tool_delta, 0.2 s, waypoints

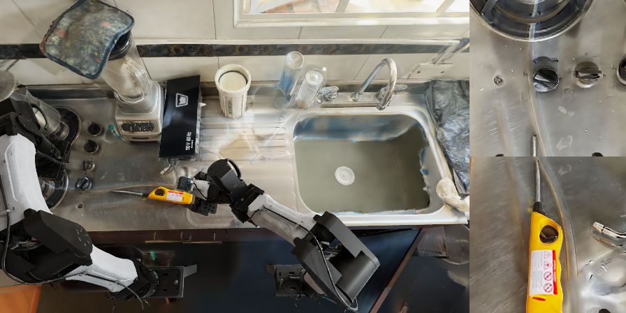R -134 758 176, -82 56 11, 14 1 99, 70. L -480 676 229, -23 97 1, 6 1 100, 55. Camera 841, 0 93 37, 100 0 0

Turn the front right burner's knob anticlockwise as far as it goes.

R516499481500501500501 L500500500500500499501
